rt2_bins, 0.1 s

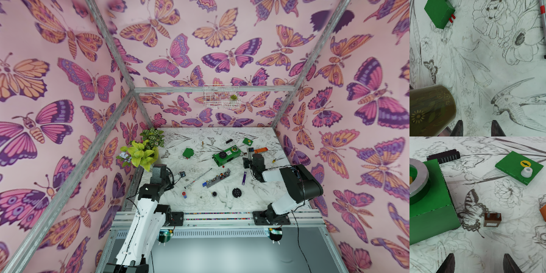R 378 -237 49, 82 8 -57, 11 -99 1, 47. L 197 286 144, 59 -5 -81, -77 -34 -54, 27. Camera -114 77 889, 65 0 -76, -1 -100 0

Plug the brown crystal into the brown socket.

0 129 127 127 129 127 126 121 128 128 128 128 128 128 180
